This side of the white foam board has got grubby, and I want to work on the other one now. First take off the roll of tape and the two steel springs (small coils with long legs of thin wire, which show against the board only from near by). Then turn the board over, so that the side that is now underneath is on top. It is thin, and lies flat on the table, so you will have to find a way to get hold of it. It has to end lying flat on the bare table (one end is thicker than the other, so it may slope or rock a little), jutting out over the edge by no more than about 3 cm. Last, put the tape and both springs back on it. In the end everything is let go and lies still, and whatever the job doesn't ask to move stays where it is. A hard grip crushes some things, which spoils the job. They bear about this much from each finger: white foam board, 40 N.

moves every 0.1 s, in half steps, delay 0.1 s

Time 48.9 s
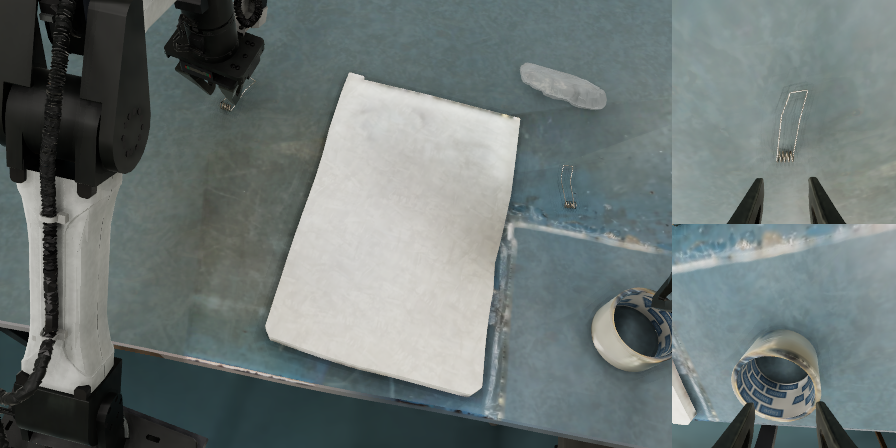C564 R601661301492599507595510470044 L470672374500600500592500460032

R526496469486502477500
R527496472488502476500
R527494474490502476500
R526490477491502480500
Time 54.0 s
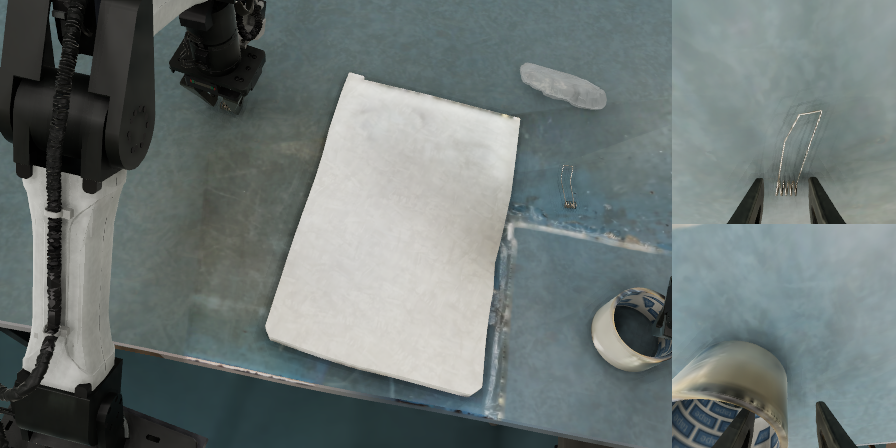C564 R606672297505600500595495469044 L471678375499600500594501465032

R499498498500500500463 L500498500500500500476
R500498500500500500463 L500498500500500500476
R500498500500500500482 L500498500500500500489
hold
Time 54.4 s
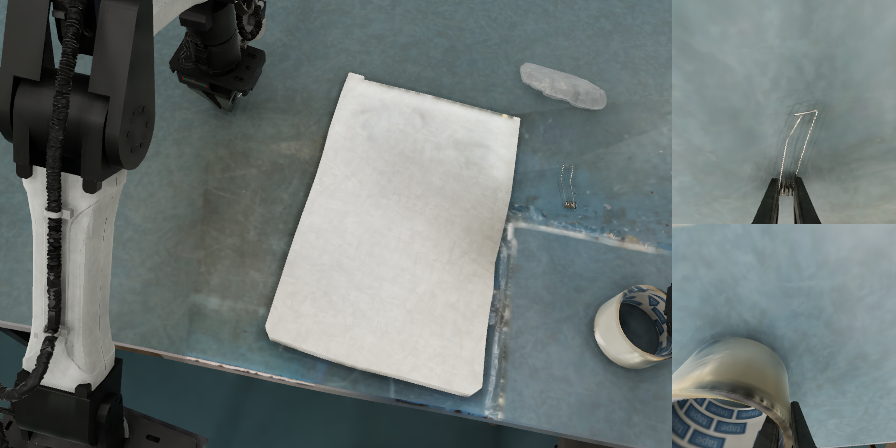C564 R606672297505600499595495469009 L471678375499600500594501465011

L505478496
L512458492
R492478501 L540436475
R484456503 L568414457
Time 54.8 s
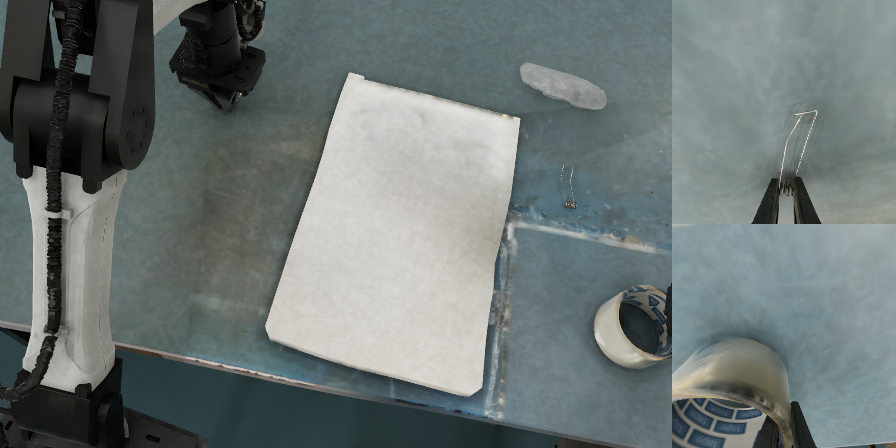C564 R606672297505600499595495469009 L471678374499600500594501465011

R462444506 L586412447
R443430512 L588410447505500496500
R432420518505498496500 L578420448505496496500
R450430514505500496500 L546440460503494497500
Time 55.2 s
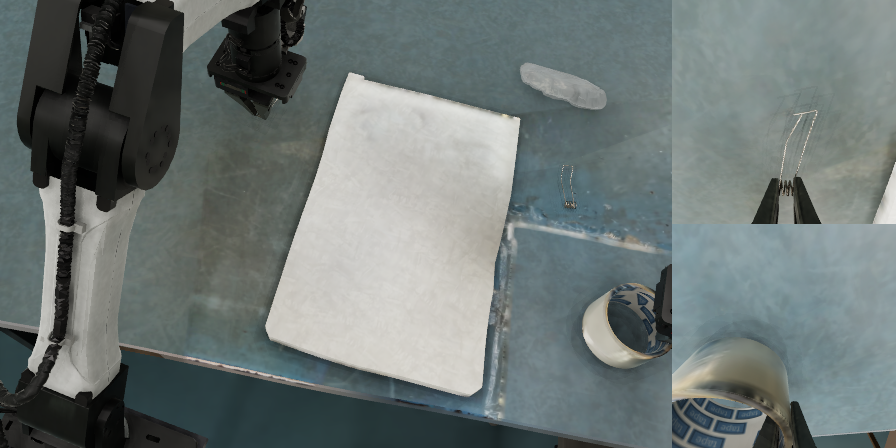C564 R600669297503600497595496470009 L485672367498600500593501462011

R447442511 L544454454499494498500
R437452512 L551460448
R419452516 L561462441
R434456511 L552460447
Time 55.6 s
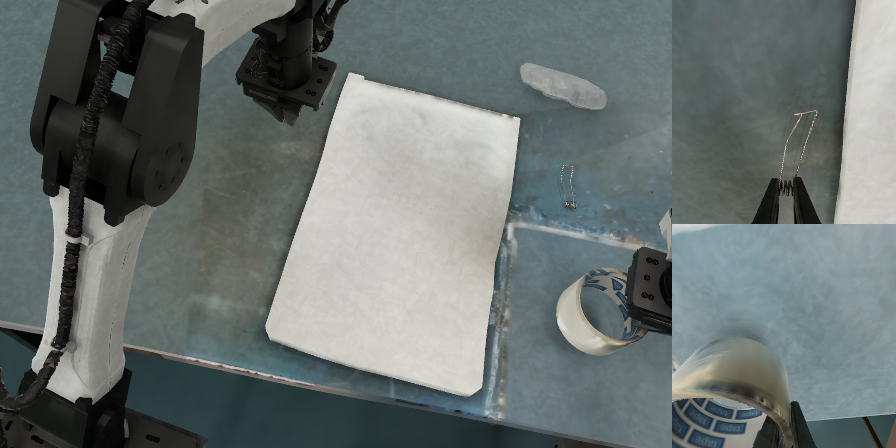C564 R591663300504600498596496471009 L493670363499600500593501464011

R435462506504506499500 L551464448
R430472504502506499500 L551468448
R413476505 L558472444
R429478502 L548470453
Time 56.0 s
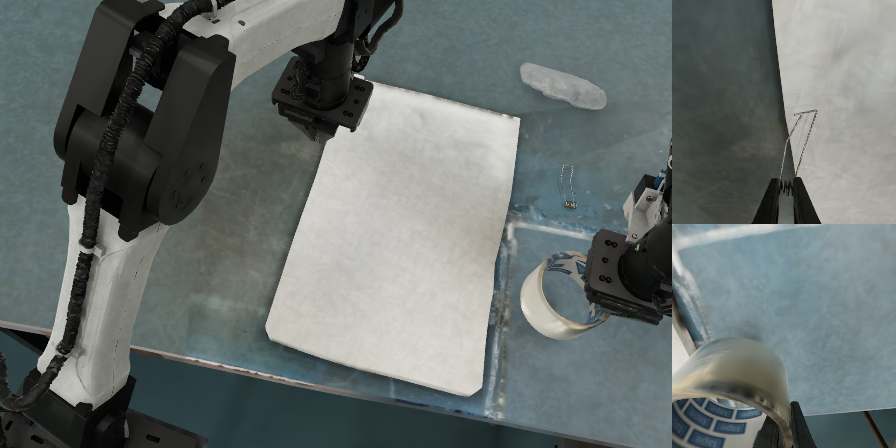C564 R580660303504600499596496471009 L503670356498600500593502464011

R430484499500506500500 L549480455
R429488500501508502500 L547488458501496496500
R416490502503508501500 L553498456501496496500
R431490501 L544496467503496495500
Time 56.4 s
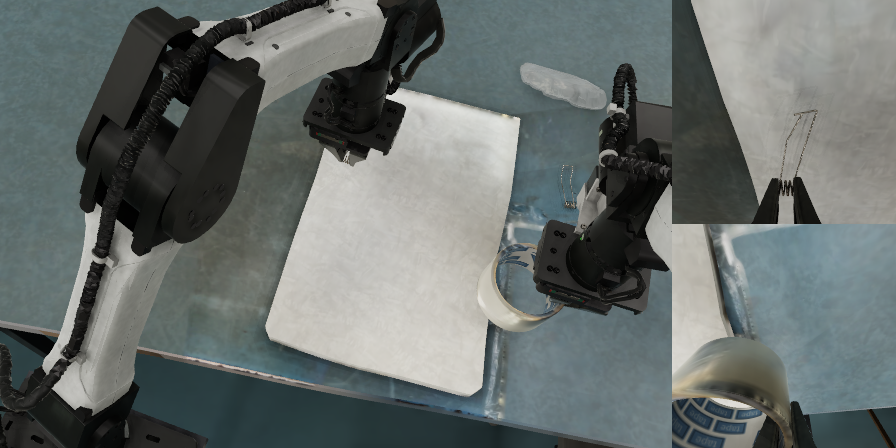C564 R568660305504600499596496472009 L512670349498600499593502464011

R440496502503506501500 L537504478503498495500
R446502507504508501500 L524512488503496495500
R444506508504506501500 L518518492503496495500
R447510511 L517520493
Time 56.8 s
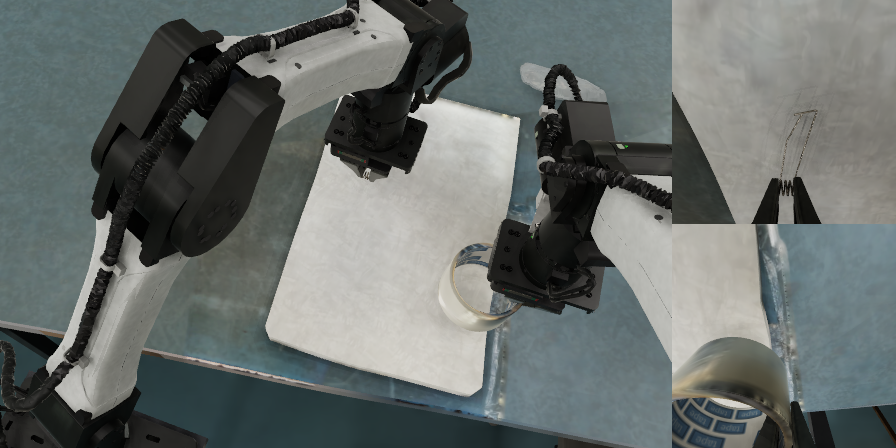C564 R557661305504600498596495471009 L517672345498600500593502464011

R459508511504504501500 L515516495
R472514511 L515510495
R480520509 L511508494
R483524507 L506508494
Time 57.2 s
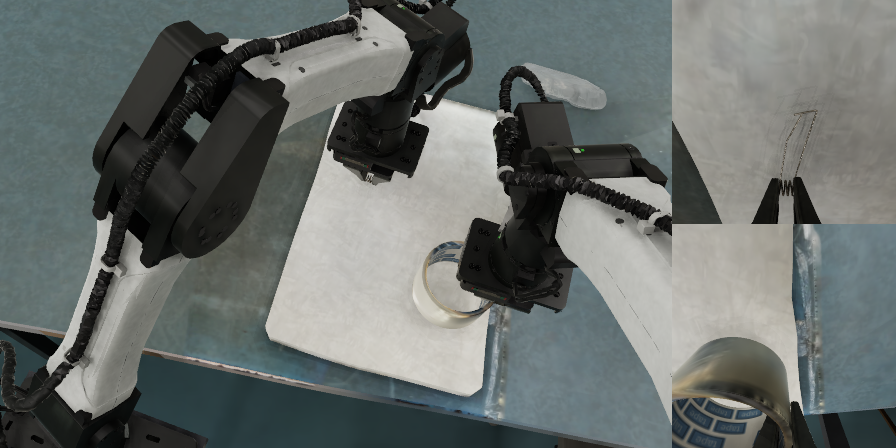C564 R551662305504600499595496470009 L518673345499600501594501465011

R483522507 L504508494
R482520508 L503506495
R482518508 L503502497
R483518507
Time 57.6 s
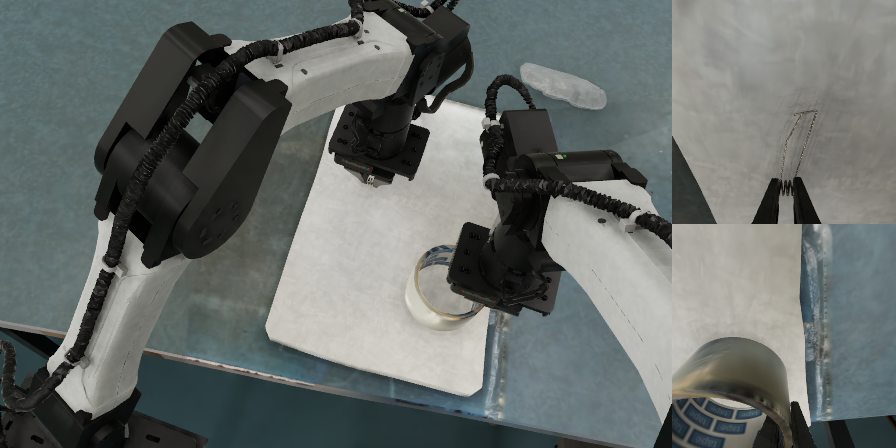C564 R550665306504600499595496469009 L519674344499600501594501465011

R487514506
R490508507
R492504507
R491504505
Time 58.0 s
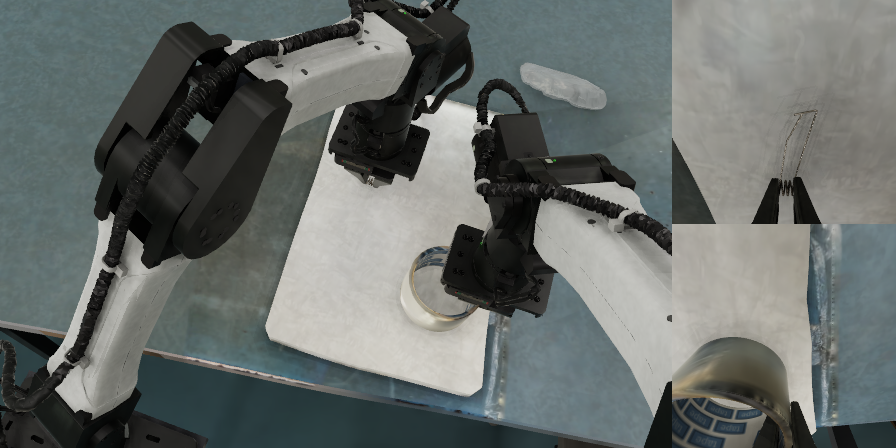C564 R549667306504600499595496469009 L519674344500600501594501465011

R493504504
R493504504
R493502504
R496502501
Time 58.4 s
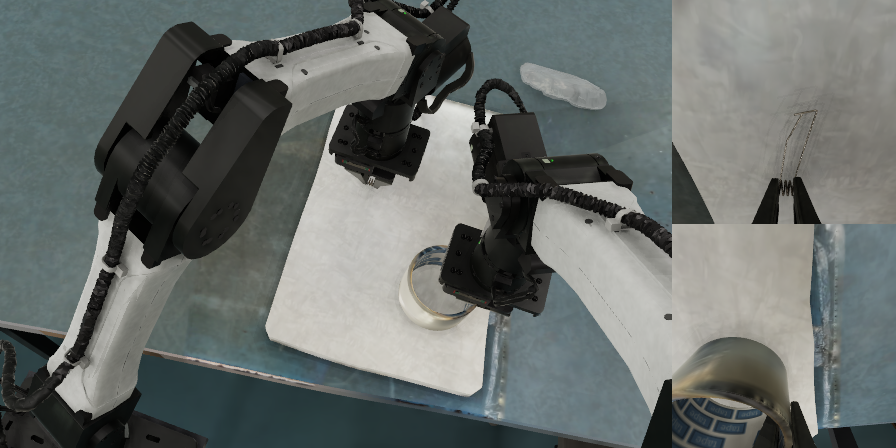C564 R548667306504600499595496469009 L519674344500600501594500465011

hold
hold
hold
hold
R500500500500500500538 L500500500500500500521
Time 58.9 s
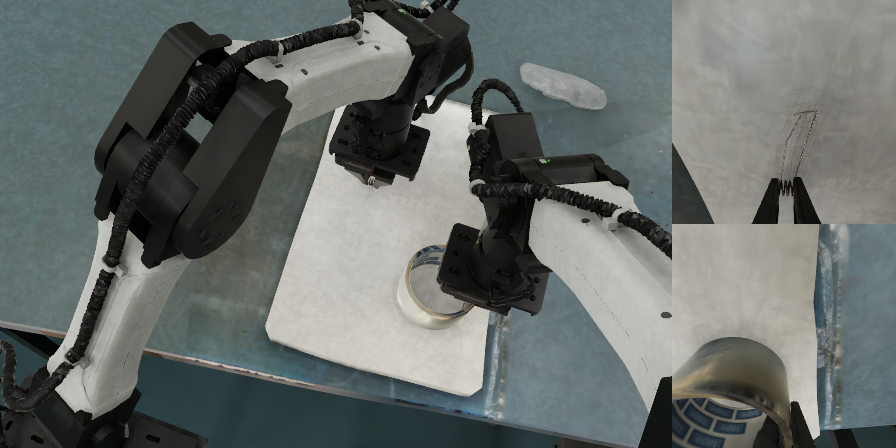C564 R548667306504600500595496469009 L519674344500600501594500465011

R500498500500500500538 L500500500500500500521
R500498500500500500521 L500500500500500500512
hold
R500482500 L500484500
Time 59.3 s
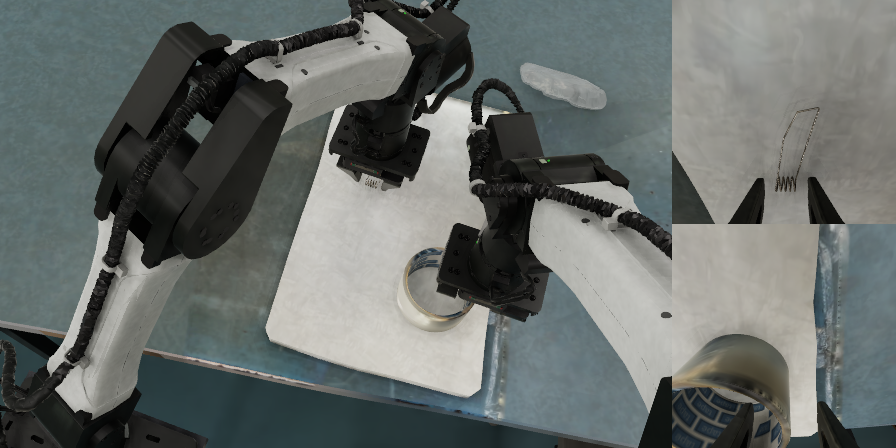C564 R548667307504600500595496469045 L519674344500600501594500465031

R500466500 L500468500
R500452500 L482446502
R500442500 L462424506
R499442498 L451416505
R518444511500494500486 L434408511
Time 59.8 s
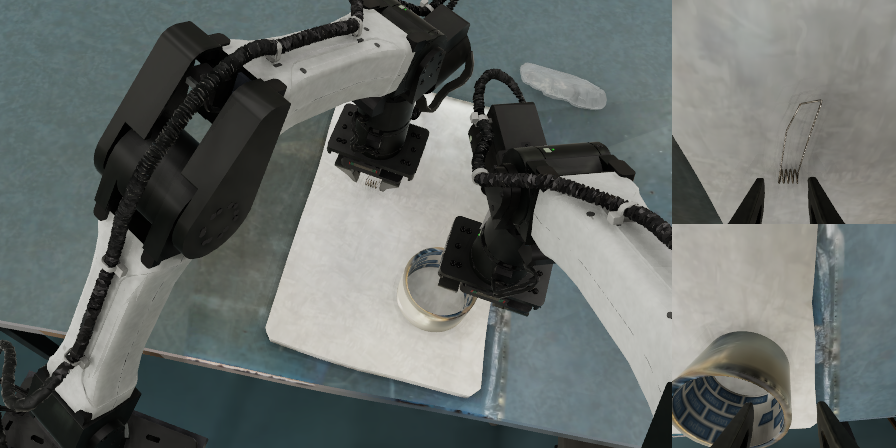C564 R548664307504600499595496469045 L517673343498600499594501465031

R538442528502486499486 L419406516505502496500
R548444539502480499493 L413418511
R562464543497480499500 L404436501
R566486542493478498500 L401450498
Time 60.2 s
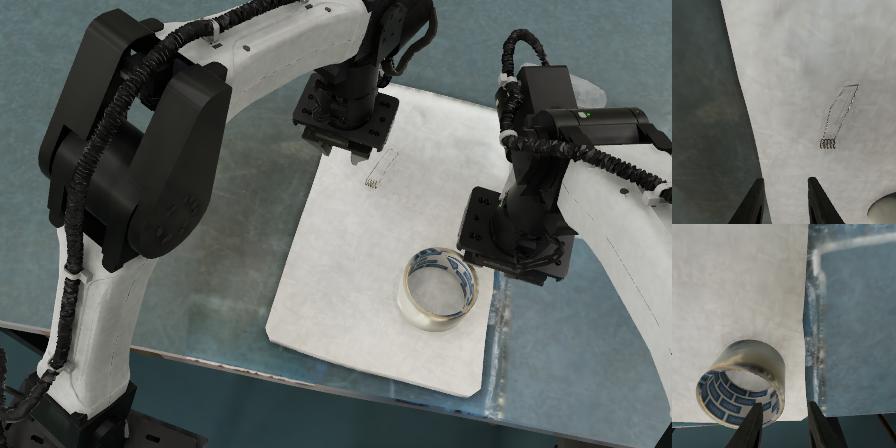C564 R552656313504600504596497472032 L507663347501600501594500466031

R563494539491478499500 L406456496
R565494544493478498500 L405456499
R566494548496478499500 L405454499
R563496545496480499500 L409456498
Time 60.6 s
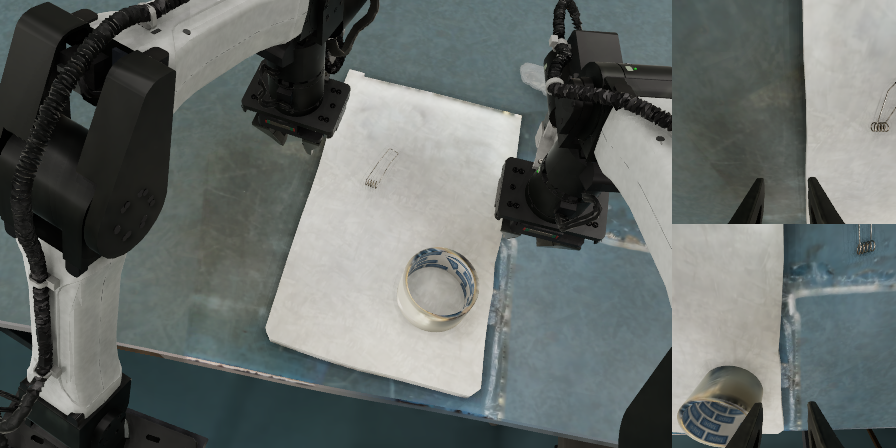C564 R562656322504600502598496479032 L494661349500600500594500467031

R565504544496480499500 L437460493
R565508544494480500500 L465468488
R562510543496480499500 L484472484
R562518541496480499500 L488474483
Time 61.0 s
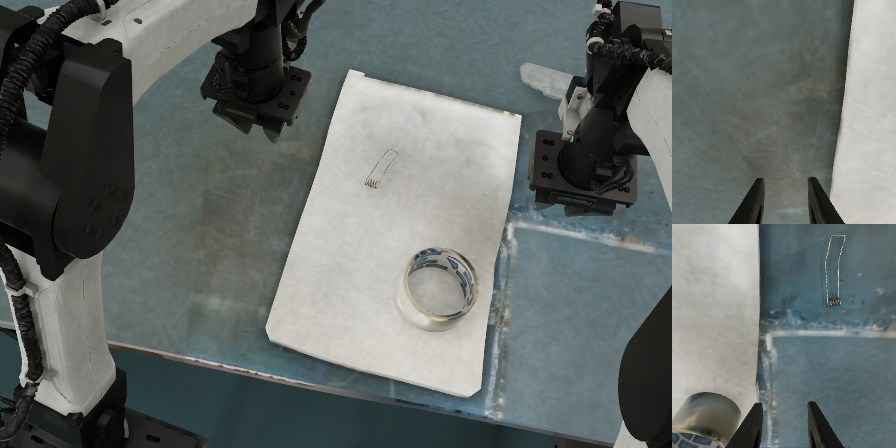C564 R572658332505600502599496485032 L485659351500600501594500466031

R558522536494480500500 L488472483
R553524535494480500500 L489472485
R540518521496484499500 L491476486
R530522507496486499500 L495484491
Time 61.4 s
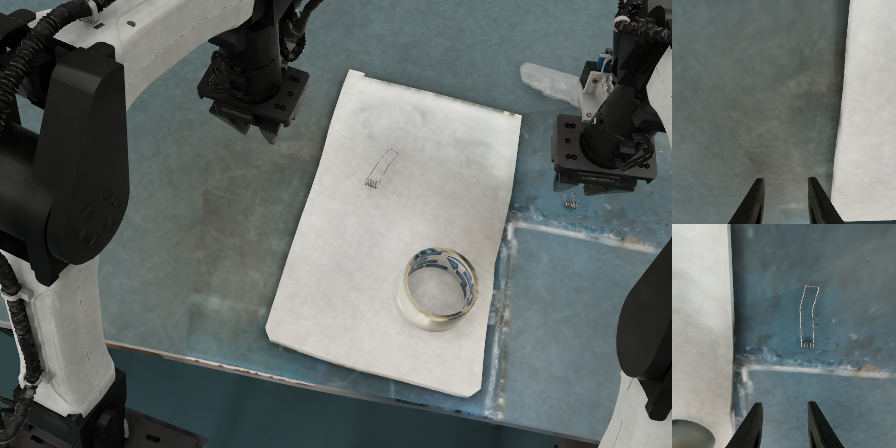C564 R580663340505600502600495492032 L484657350500600501594500465031

R522522503496488499500 L496496495
R521526508496490499500 L497502497
R525528511498492501500
R525522513
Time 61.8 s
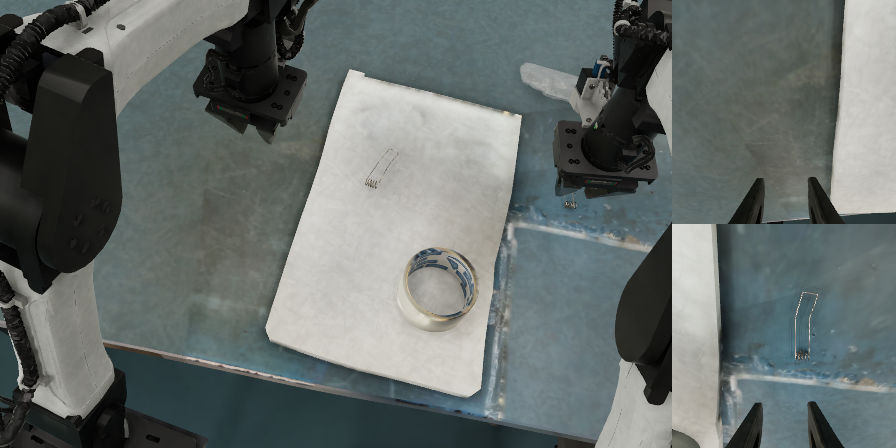C564 R582667341504600500600496496032 L484655348500600501593500464031

R524514515
R523512518504496499500
R521512519504496499500
R521514519504494499500
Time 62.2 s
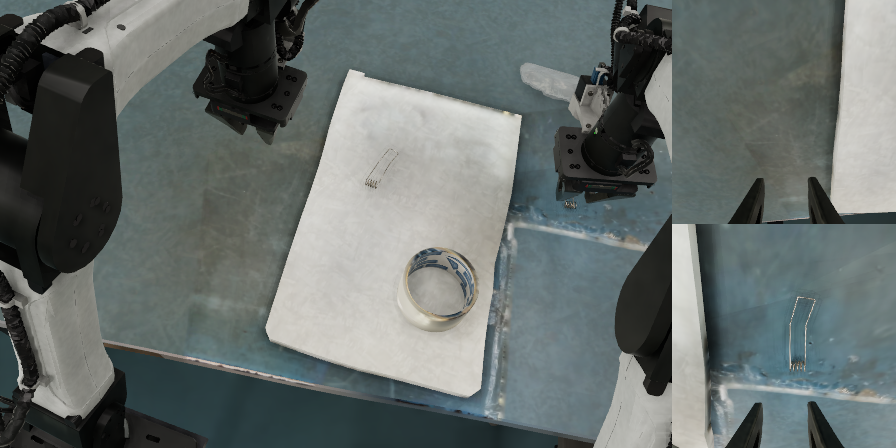C564 R583670341504600499600496497032 L484655348500600500593500464031

R519510515504496499500
R519506513504496499500
R519500513
R516500512
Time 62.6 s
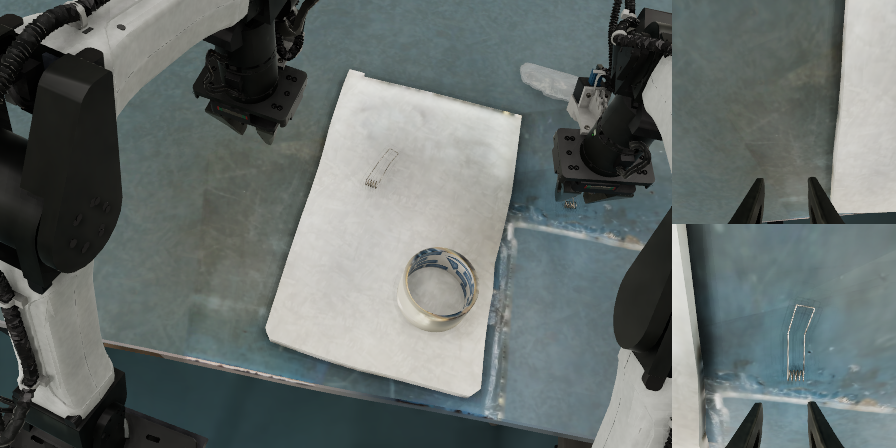C564 R584672342504600499600496498032 L484655348500600500593500464031

R516500510
R516500510
R513500506
R510500505
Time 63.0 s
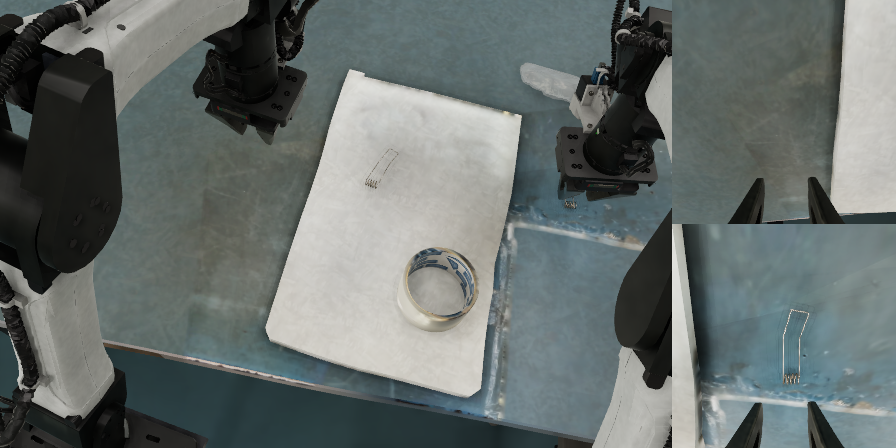C564 R585672343504600500600496499032 L484655348500600500593500464031

hold
hold
hold
hold
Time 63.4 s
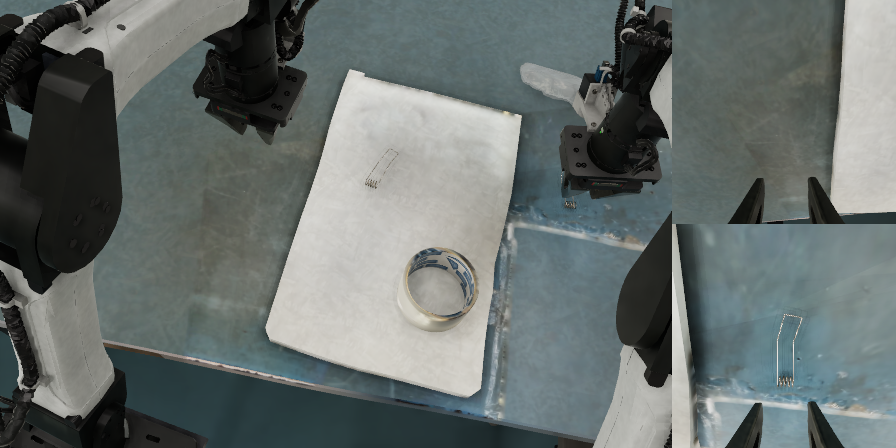C564 R586672344505600500600495499032 L484655348500600500593500464031

R500510500
R500520500
R500526500500502500500
R499524496
R499526492
R498530488
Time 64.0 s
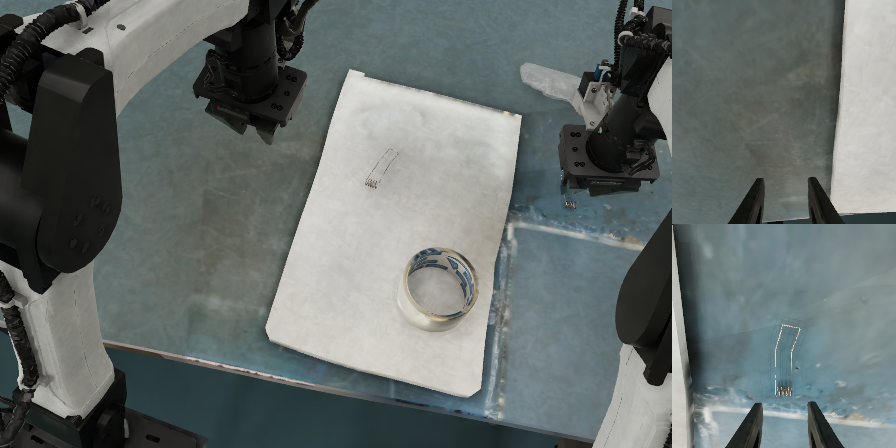C564 R586673345505600503600495499032 L484655348500600500593500464031

R498534488496504501500
R498536486494504502500
R498532488494506502500
R498524488496504501500
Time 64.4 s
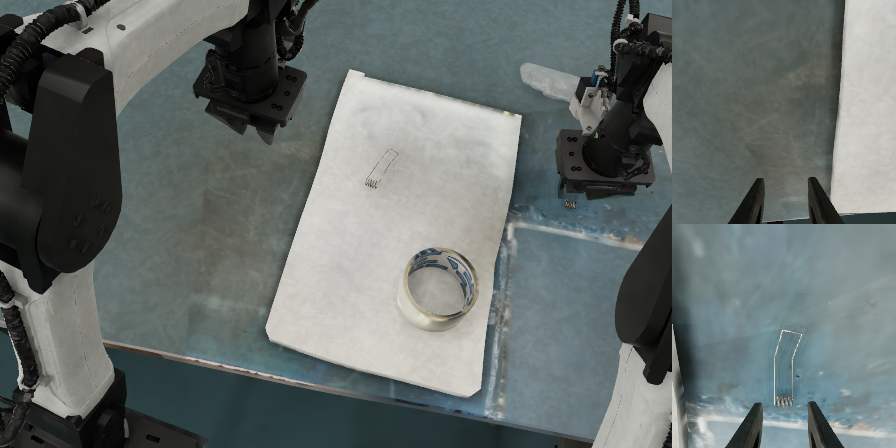C564 R587676345505600503600495499032 L484655348500600500593500464031

R498518488496504501500
R498514486496504501500
R500512487496504501500
R498512486496504501500
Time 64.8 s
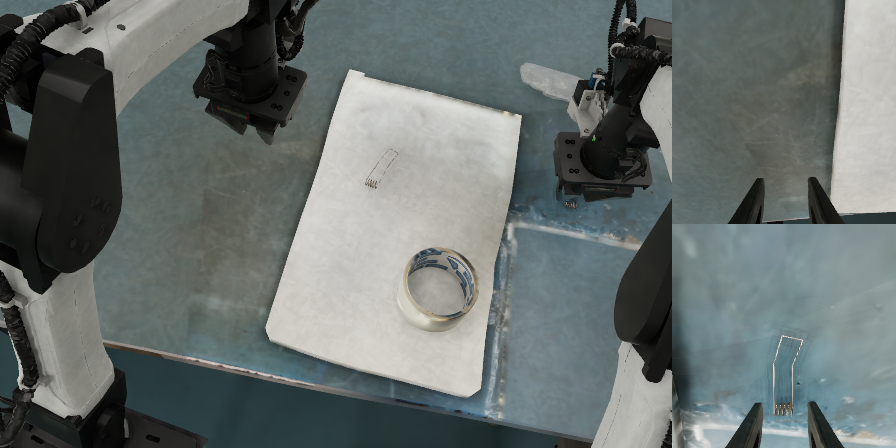C564 R587677345505600502600495499032 L484655348500600500593500464031

R498508488
R499504492
R500498500
R500496500
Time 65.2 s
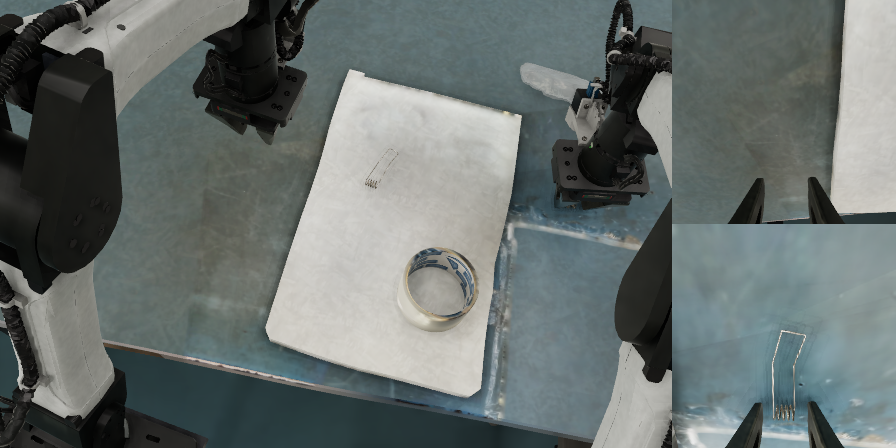C564 R586679343505600500600496498032 L484655348500600500593500464031

R500496500
R500496500
R500494500
R501494502
R501494502
R500494500
R500494500
R500496500
R501494502
R500496500
R500496500
R500496500
R500496500
R500496500
R500496500
R500496500
R500496500500500500475
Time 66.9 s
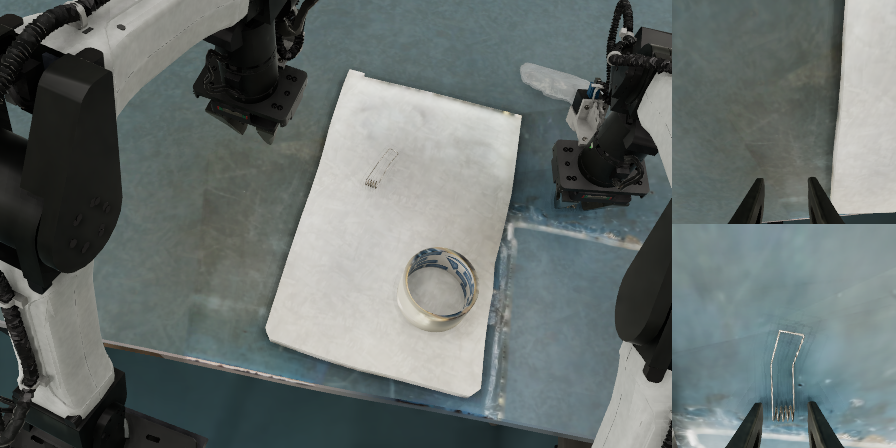C564 R586679343504600500600496498032 L484655348500600501593500464031

R500496500500500500475
R500496500500500500489
R500496500
R494476500
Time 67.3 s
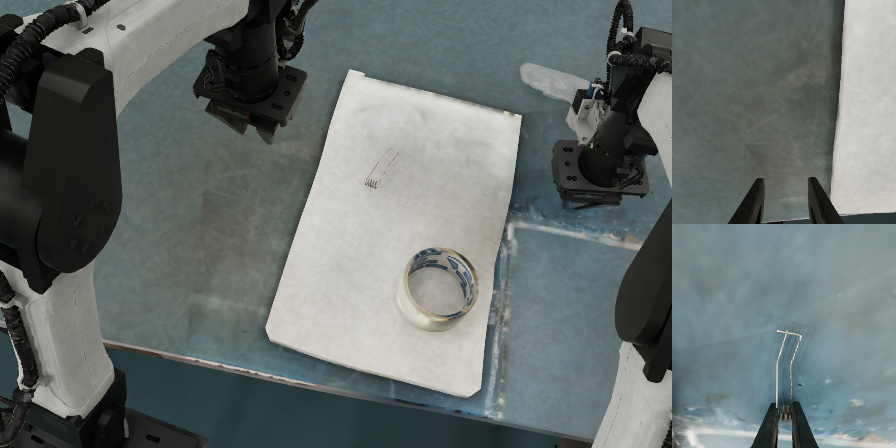C564 R586679343504600500600496498011 L484655348500600501593500464031

R489456497
R461432489
R434412485
R412420480
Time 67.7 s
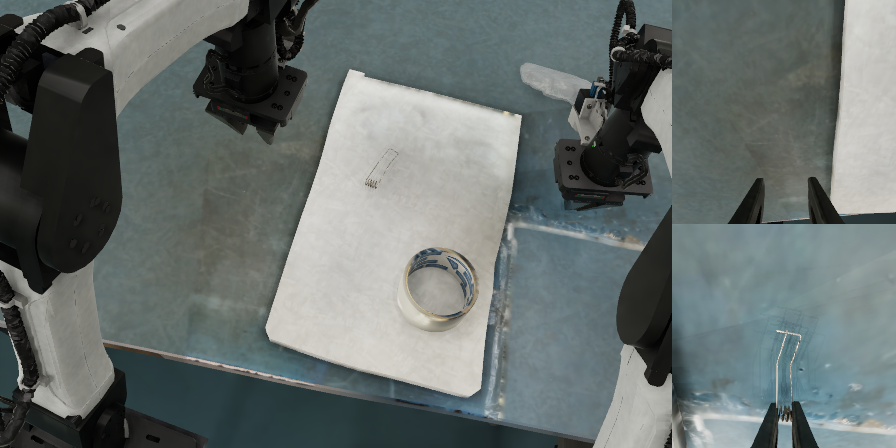C564 R585675342504600500600496497011 L484655348500600501593500464031

R397444472
R397476462494500502500
R433498469492504501500
R438506471492506501500
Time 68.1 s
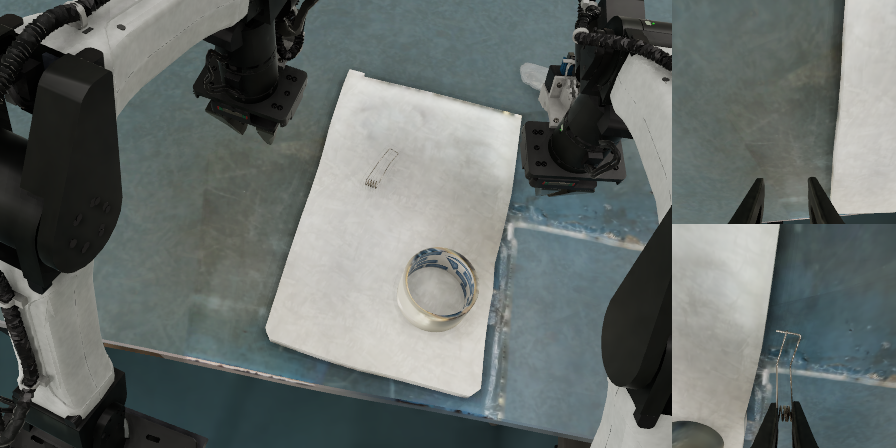C564 R571664339505600503600495499011 L484655348500600501593500464031

R433506473496506501500
R415506471
R432500484
R438508497
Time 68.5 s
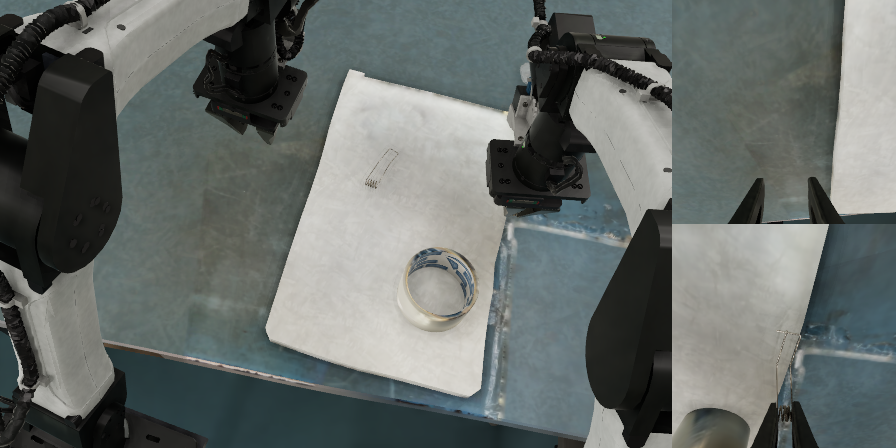C564 R560666333504600498600496498011 L484655348500600501593500464031

R449518498506504500500
R449524493
R448522496
R455512504506500500500
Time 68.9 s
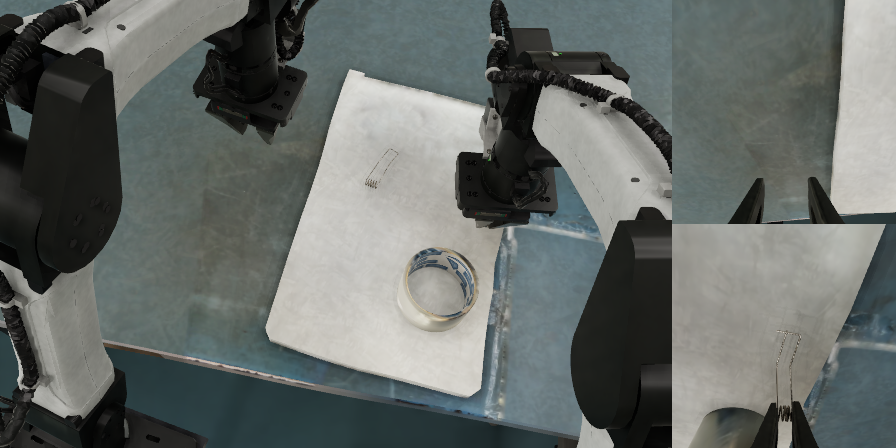C564 R553669331504600498600495497011 L484655348500600501593500464031

R467512508506500500500
R478514509506502500500
R483518506
R482520504
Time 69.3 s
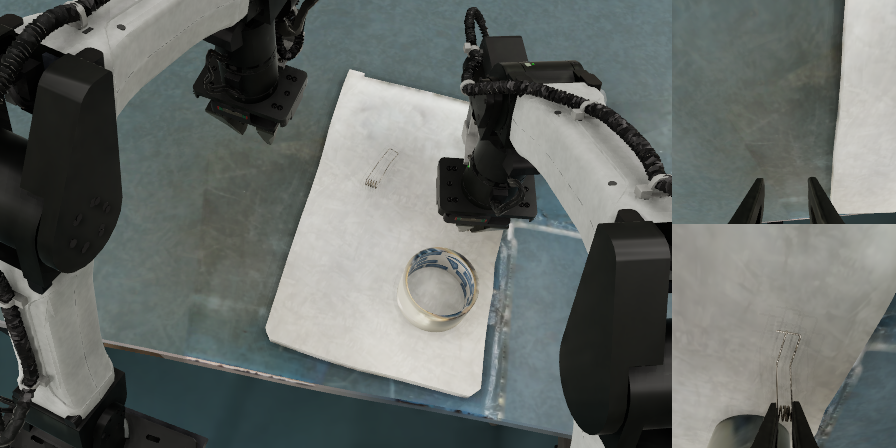C564 R549671331504600499600496497011 L484655348500600501593500464031

R480520504
R478520505
R480520504
R485514505
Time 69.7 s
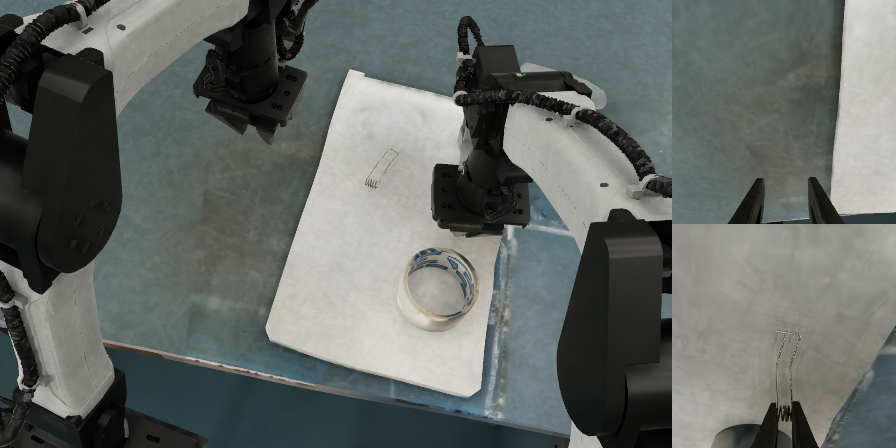C564 R548673330504600499600496496011 L484655348500600501593500464031

R487510506
R489508506
R489508504
R489508504
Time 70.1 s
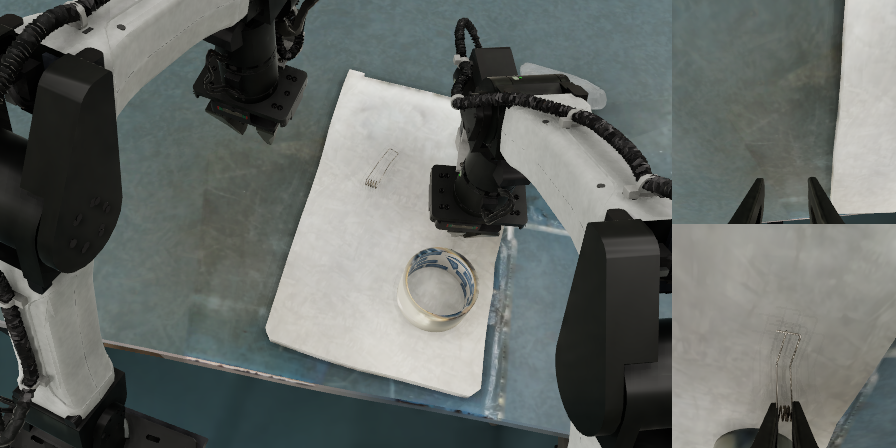C564 R548674330504600500600496496011 L484655348500600501593500464031

R490508501
R494508500
R497508499
R500506500
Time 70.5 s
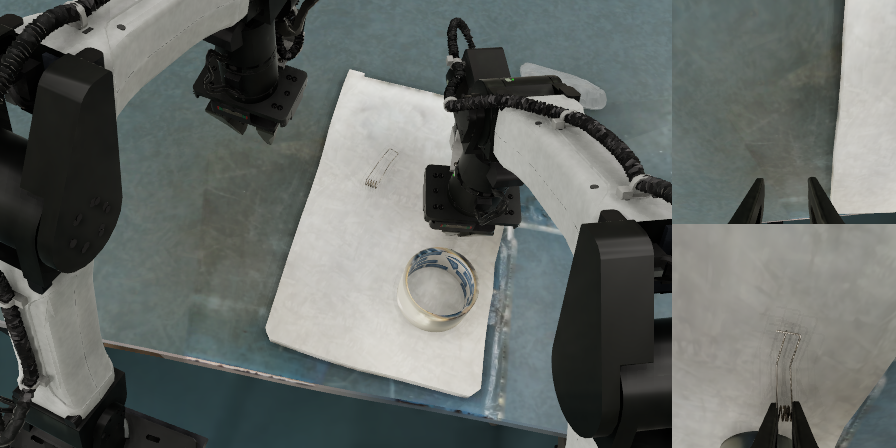C564 R546674331504600501600496497011 L484655348500600501593500464031

R500504500
R500504500
R500504500
R499504498
R500504500
R500504500
R500504500
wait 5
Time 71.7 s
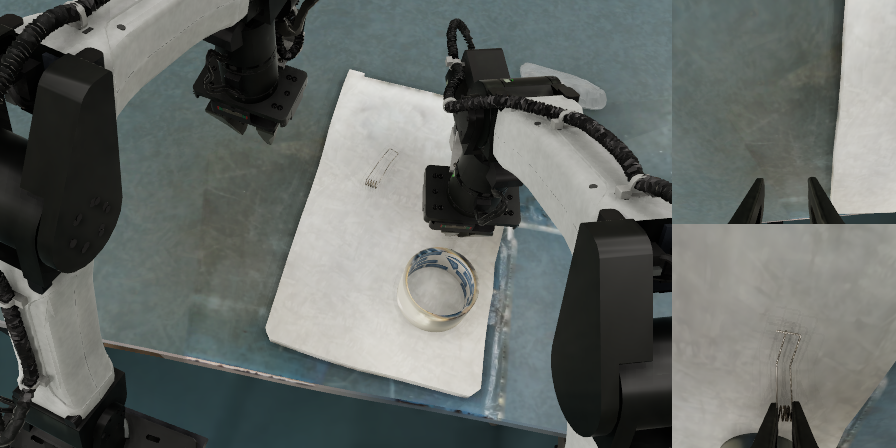C564 R546674331504600501600496496011 L484655348500600501593500464031

hold
hold
hold
R500498500500500500522
R500498500500500500522
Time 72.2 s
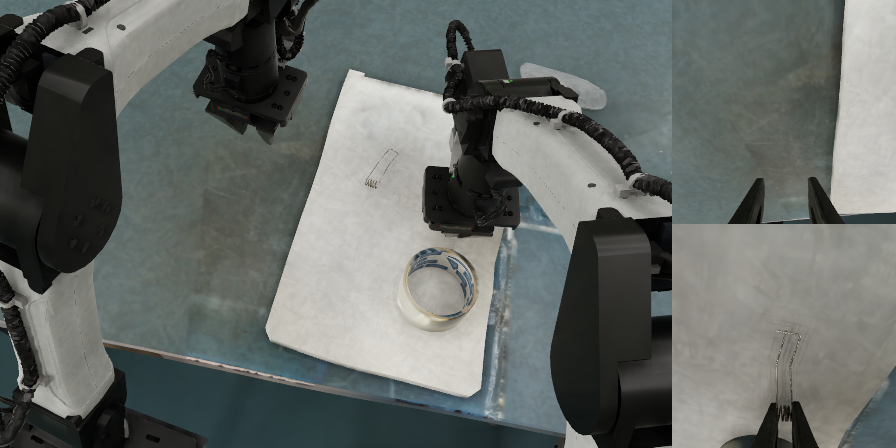C564 R546675331504600501600496496015 L484655348500600501593500464031

R500498500500500500512
hold
R500482500
R500466500
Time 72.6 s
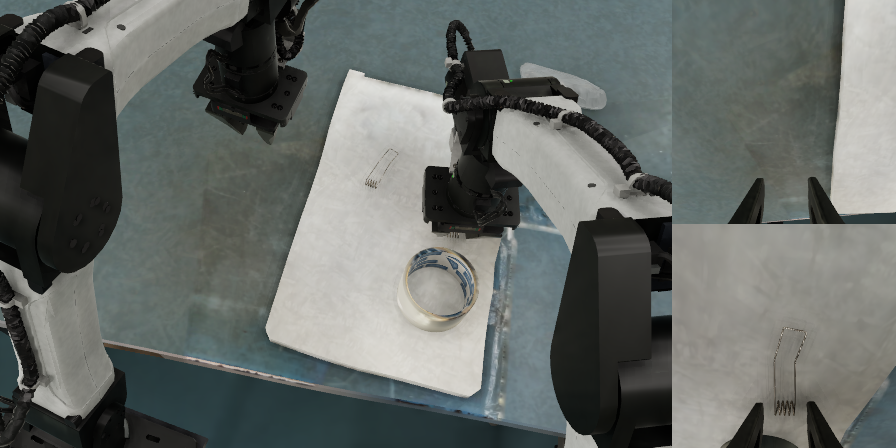C564 R546675331504600501600496496031 L484655348500600501593500464031

R522434484
R545408464
R566408445
R580408441
